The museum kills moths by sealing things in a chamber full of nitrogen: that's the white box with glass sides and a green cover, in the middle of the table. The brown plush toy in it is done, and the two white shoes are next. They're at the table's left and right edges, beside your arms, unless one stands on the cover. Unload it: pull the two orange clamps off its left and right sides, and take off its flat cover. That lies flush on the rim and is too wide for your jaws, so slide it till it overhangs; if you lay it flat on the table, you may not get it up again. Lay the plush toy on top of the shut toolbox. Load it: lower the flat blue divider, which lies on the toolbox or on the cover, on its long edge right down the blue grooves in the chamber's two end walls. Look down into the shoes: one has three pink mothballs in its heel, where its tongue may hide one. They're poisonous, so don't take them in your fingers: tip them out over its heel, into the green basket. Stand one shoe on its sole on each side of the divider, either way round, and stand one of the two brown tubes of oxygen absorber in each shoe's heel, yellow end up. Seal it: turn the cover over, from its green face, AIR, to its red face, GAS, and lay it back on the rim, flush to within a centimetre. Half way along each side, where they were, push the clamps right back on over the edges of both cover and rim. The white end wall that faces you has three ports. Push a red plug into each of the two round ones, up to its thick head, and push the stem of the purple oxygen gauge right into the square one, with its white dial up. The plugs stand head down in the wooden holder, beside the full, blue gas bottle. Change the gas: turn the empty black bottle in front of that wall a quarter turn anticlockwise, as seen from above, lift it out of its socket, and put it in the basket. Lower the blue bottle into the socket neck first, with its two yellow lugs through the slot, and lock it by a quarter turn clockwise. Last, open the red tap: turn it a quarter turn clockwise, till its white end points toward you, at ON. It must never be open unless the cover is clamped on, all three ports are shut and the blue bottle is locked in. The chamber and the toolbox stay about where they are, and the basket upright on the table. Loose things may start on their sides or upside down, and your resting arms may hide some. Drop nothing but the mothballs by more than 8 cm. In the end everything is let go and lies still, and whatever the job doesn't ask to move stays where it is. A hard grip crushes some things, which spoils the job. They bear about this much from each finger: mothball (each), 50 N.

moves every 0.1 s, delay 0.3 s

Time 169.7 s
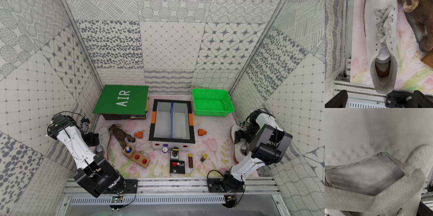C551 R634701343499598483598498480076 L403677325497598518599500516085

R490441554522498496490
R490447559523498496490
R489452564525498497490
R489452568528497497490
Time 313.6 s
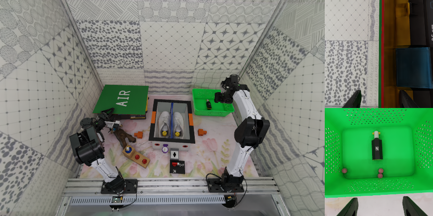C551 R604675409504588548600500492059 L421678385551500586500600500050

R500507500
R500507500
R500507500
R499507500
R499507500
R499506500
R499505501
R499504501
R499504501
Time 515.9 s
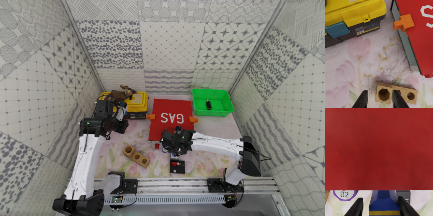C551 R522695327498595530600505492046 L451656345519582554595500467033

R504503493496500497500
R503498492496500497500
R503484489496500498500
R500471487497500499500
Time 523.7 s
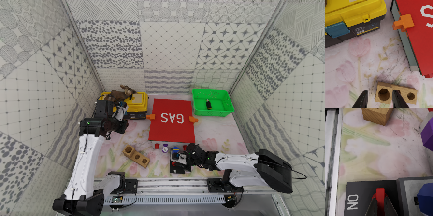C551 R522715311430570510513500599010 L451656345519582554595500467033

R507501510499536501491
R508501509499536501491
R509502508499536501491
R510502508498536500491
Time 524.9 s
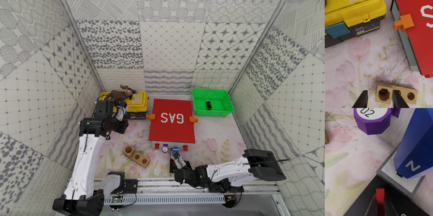C551 R522715311463569562585500552010 L451656345519582554595500467033

R517502502498534498491
R517501501499533498491
R514501501499526498491
R511501501499519499491
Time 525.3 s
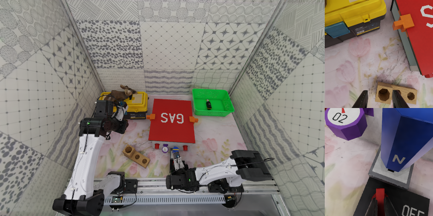C551 R522715311483570570597500523010 L451656345519582554595500467033

R508501501499514499491
R504501501499512499491
R501502500499512500491
R501501500499509500491
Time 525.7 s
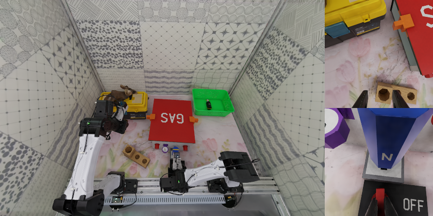C551 R522715311496570571600500505010 L451656345519582554595500467033

R501501500499506500491
R501501501498504500491
R501501500498503500491
R501502500498503500491
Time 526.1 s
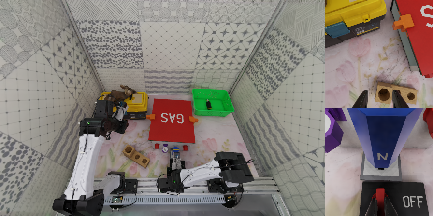C551 R522715311502570572600500498010 L451656345519582554595500467033

hold
hold
R500501499498501500521
R500501499498501500521
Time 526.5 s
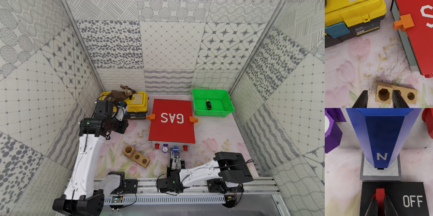C551 R522715311503570572600500496010 L451656345519582554595500467033

R501501500499500499517
R502498503502499497500
R503497504503498497500
R503496505503498497500
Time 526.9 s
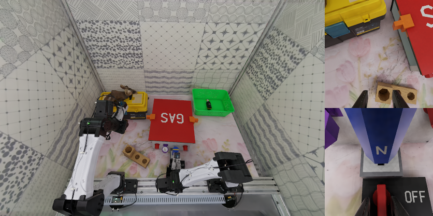C551 R521716309503573568600502494030 L451656345519582554595500467033

R503496505503498497500
R503496504503499497500
R502489497503499498500
R501482489503499499500
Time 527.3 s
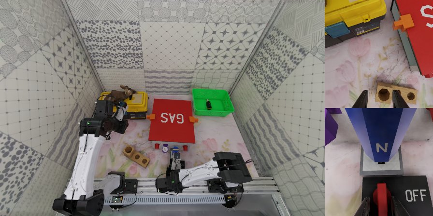C551 R522716310503573568600502494030 L451656345519582554595500467033

R500465487
R500450486
R502438490
R505431493
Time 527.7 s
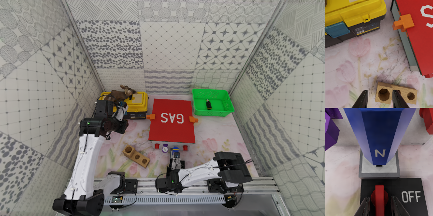C551 R522714309505572570600499494030 L451656345519582554595500467033

R509450496
R511472497
R512490498501500497500
R507495497
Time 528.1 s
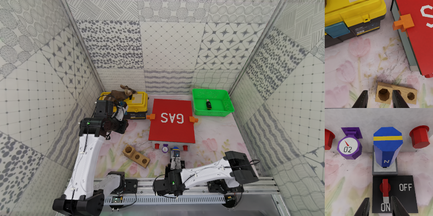C551 R519695306502572570600503495030 L451656345519582554595500467033

R504495497
R503495496
R502495497
R501496498
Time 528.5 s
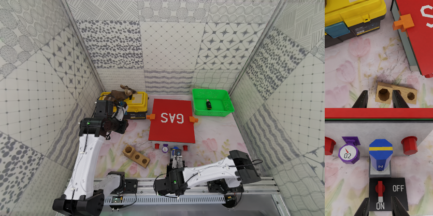C551 R521694306505571570600499494030 L451656345519582554595500467033

R501497500
hold
hold
hold
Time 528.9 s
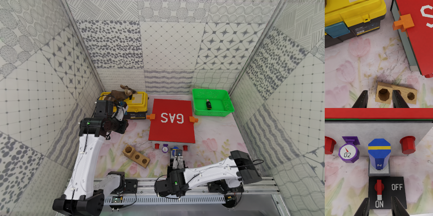C551 R522692306504571570600500494030 L451656345519582554595500467033

hold
hold
hold
hold
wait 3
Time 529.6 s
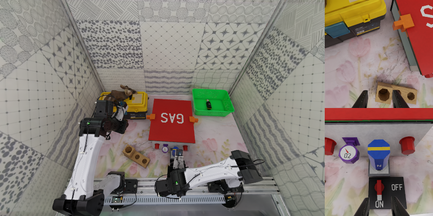C551 R522692306504571570600500494030 L451656345519582554595500467033

hold
hold
hold
hold
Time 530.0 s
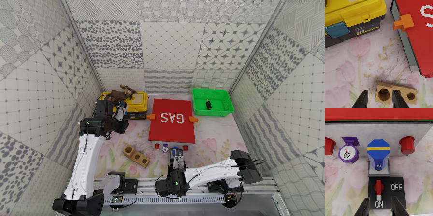C551 R522692306504571571600500494030 L451656345519582554595500467033

done
